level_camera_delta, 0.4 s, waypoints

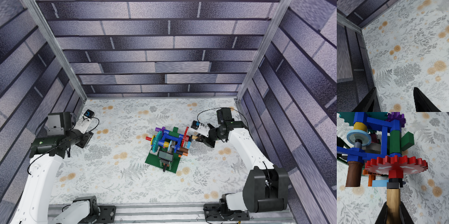R 155 729 420, -58 77 26, 32 -8 94, 17. L -377 631 394, -8 74 67, 86 40 -34, 56. Camera 903, 0 78 63, 100 0 0

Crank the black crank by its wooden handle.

R500499497492496500483 L501501500500500499499
